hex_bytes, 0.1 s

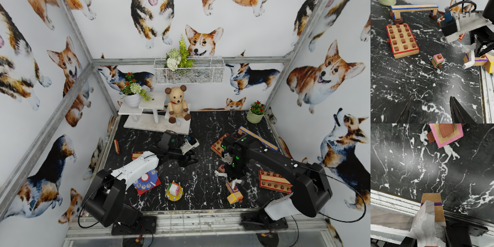R 229 765 300, -6 97 -23, 94 13 32, 31. L 44 717 395, 83 54 15, 29 -19 -94, 48. Camera 884, 0 76 65, 100 0 0

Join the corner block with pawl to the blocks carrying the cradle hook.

7E280B82C7B580E774FFF8008008008008008007A9
